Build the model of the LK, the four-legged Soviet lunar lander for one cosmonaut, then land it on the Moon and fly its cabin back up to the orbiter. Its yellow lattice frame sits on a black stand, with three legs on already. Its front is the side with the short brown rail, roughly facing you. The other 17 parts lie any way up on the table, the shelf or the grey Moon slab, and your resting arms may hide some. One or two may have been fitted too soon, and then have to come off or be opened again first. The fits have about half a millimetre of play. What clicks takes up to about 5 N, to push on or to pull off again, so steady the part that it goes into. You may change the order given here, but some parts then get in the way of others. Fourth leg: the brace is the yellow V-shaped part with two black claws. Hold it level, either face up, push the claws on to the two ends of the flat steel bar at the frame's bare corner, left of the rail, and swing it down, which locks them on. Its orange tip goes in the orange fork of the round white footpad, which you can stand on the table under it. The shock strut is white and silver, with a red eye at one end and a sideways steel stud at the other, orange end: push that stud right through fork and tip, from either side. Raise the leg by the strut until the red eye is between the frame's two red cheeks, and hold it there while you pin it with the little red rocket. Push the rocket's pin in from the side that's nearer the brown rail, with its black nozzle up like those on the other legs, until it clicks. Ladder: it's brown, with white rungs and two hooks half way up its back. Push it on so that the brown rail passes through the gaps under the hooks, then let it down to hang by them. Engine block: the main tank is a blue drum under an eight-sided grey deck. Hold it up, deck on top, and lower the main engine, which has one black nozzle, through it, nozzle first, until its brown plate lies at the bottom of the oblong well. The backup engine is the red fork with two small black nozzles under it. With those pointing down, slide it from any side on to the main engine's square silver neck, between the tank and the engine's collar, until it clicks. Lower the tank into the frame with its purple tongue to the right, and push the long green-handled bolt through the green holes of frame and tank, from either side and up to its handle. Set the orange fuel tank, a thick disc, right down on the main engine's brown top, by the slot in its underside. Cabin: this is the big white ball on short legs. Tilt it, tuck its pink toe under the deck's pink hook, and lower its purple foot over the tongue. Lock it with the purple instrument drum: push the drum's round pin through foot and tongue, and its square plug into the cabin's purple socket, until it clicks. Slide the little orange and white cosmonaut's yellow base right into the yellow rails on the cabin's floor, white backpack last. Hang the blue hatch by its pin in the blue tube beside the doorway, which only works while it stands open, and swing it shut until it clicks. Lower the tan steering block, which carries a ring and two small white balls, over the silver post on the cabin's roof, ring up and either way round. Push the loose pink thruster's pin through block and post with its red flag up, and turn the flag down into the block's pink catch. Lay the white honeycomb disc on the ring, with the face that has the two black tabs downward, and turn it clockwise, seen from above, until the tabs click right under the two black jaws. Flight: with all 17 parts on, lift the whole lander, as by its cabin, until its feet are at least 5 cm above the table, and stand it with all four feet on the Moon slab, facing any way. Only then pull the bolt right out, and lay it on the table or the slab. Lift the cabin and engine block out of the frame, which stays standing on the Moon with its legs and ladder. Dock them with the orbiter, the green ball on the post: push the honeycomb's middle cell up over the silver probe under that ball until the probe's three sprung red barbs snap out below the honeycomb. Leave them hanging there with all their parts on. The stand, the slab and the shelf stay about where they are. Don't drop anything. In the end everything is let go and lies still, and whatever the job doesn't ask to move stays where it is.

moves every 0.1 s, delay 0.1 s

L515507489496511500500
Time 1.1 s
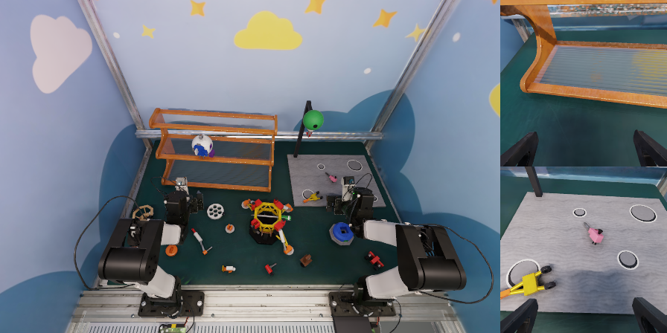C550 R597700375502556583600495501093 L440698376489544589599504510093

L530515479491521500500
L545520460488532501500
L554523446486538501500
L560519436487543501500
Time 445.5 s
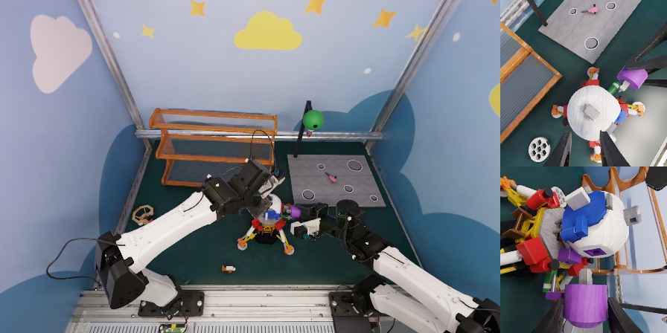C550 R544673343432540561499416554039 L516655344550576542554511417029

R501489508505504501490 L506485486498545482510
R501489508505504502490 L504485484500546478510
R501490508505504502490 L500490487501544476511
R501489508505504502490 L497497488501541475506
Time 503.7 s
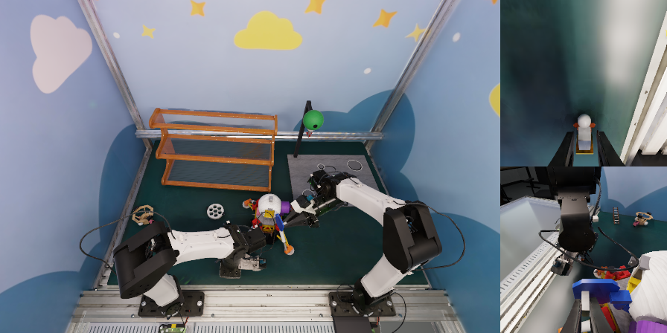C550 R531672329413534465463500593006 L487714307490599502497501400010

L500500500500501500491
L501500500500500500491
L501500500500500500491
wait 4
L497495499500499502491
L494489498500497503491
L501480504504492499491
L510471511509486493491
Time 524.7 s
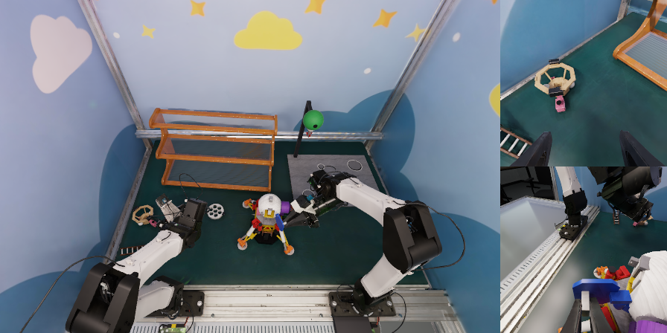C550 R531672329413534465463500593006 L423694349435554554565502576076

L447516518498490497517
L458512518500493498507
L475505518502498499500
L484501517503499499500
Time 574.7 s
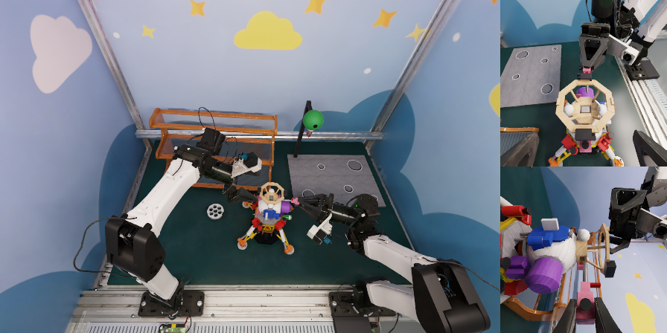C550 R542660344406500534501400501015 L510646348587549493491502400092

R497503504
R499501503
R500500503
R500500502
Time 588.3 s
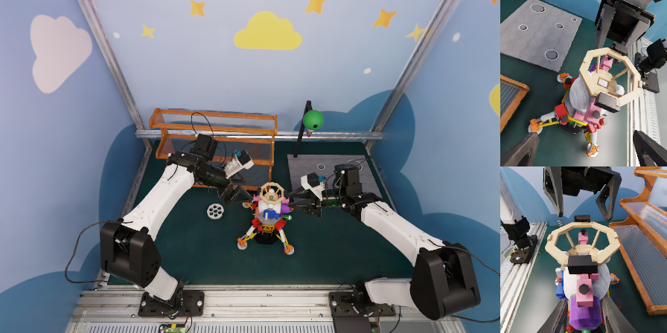C550 R537660346404527511512503599033 L500657351578562506532467411092

R507491496 L462533514470460514500
R504493496 L462534514469460515500
R502494495 L462535512468459515500
R502495496 L463537512468458515500
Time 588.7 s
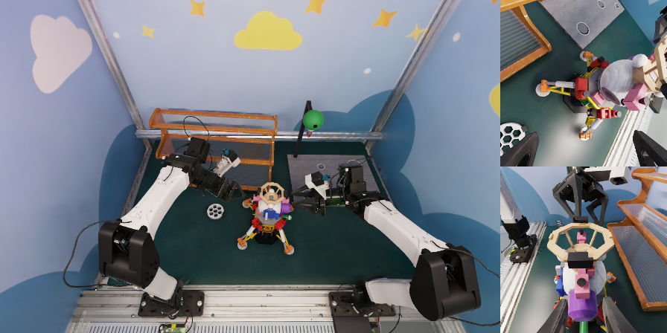C550 R538660346404527511512502599033 L491665356566573514565452441092

R502494496 L463540513468457514500
R502494497 L464539513469456514500
R502494497 L465538512471455514500
R502494497 L466537512472454515500
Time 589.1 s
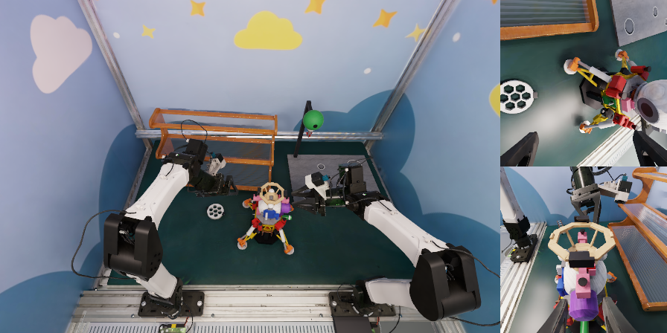C550 R538660346404527511512502599033 L482675360552585513585450486092

R502494497 L468534512475452515500
R502494497 L469533512477451515500
R502494497 L471530511480450516500
R502494497 L473529510483449516500
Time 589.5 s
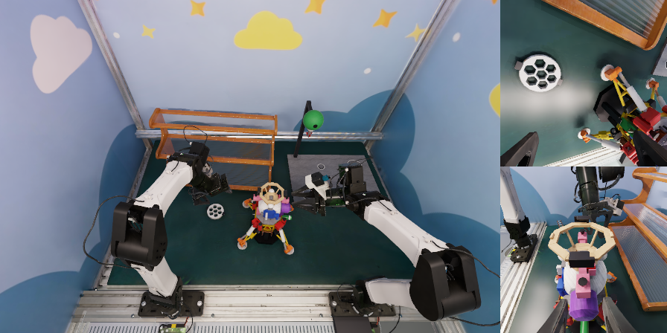C550 R539660346404527511512502599033 L475685362535593511586463535092

R501495497 L478529509485449517500
R501497498 L481529507486449517500
L485530507487452517500
L487530508489454517500
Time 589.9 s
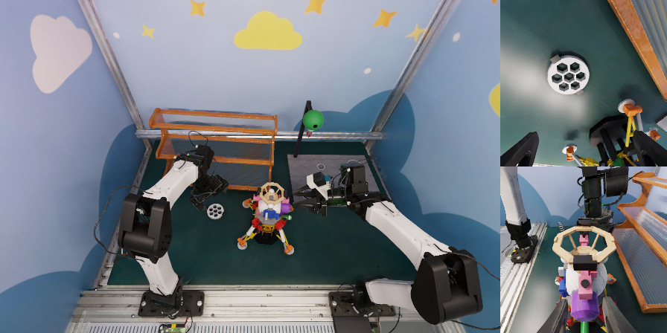C550 R539658345404526511511500599033 L471694363519598507565482574092

L489529512492462515500
L492529514495469513500
L491529507495479511500
L490529500495486510500
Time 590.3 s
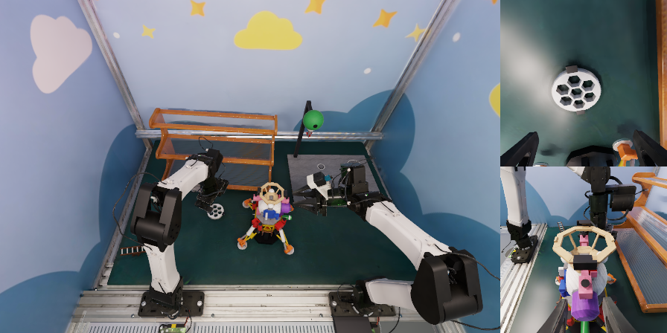C550 R539658345404526511511500599033 L471703366508600503540494591092

L490520497496492508500
L491514496497495507500
L491510495497497506500
L491509494497498506500
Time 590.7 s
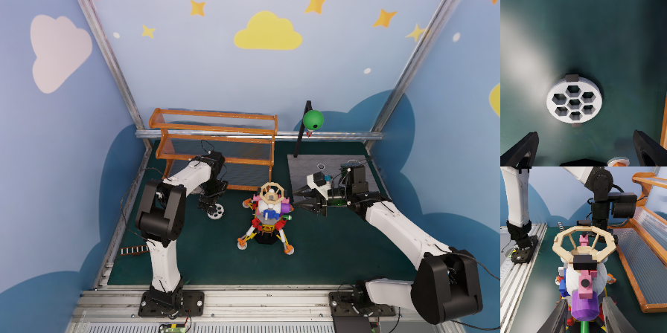C550 R539658345404526511511500599033 L471705367507600503535495594092

L491509493496499506500
L491509493496499506500
L491509493496499506500
L491509493496499506500
L491509493496499506500
L491509493496499506500
L491509493496499506500
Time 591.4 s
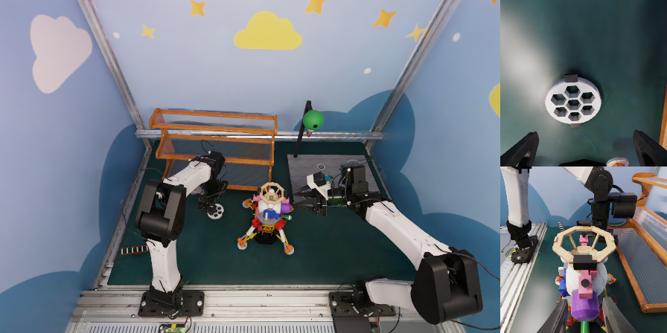C550 R539658345404526511511500599033 L471706367506600503535495594092

L492508493496499506500
L494506494497499505500
L496502495498499503500
L497500496
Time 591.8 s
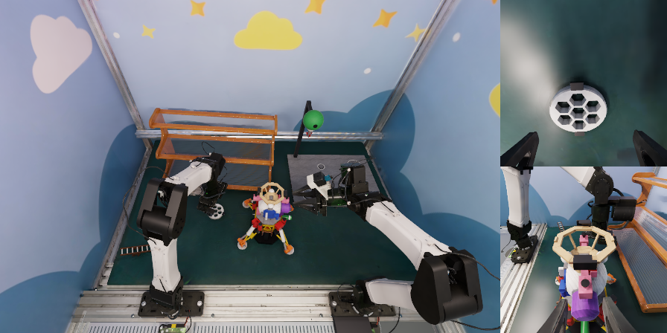C550 R539658345404526511511500599033 L469708367502600502534498594092

L498500496
L498500496
L498500496
L498500497
L499499497
L499499497
L499499497
L499499497
L499499497
L499499498
L499499498
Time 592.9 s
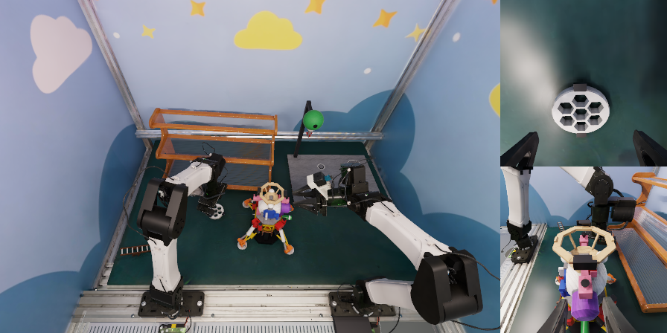C550 R539658345404526511511500599033 L469708366501600501534499594092

hold
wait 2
L501505500
L501511501
L501515501501500501500
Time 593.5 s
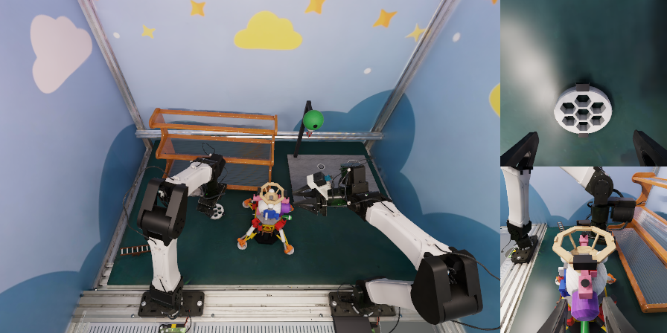C550 R539658345404526511511500599033 L469709365501600500534500594092

L502517503
L502515504
L502509506
L501508505
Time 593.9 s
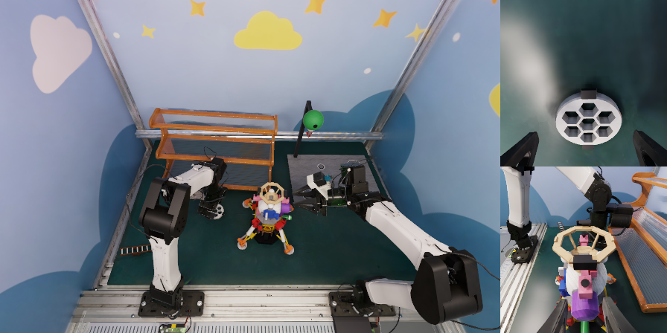C550 R539658345404526511511500599033 L469713364500600499534501594092

L501509505501500500500
L501511503
L501512502
L501508502
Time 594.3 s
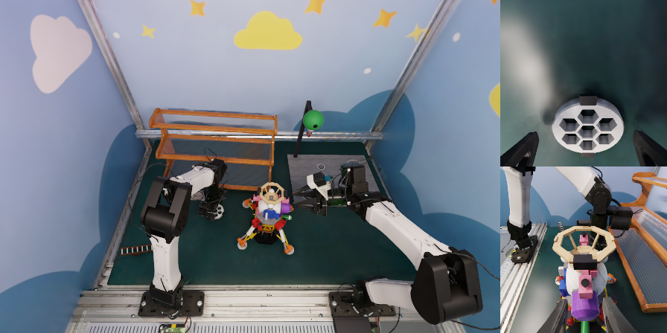C550 R539658345404526511511501599033 L469715364499600499534502594092

L501505503
L501503505
L501503504
L501503504
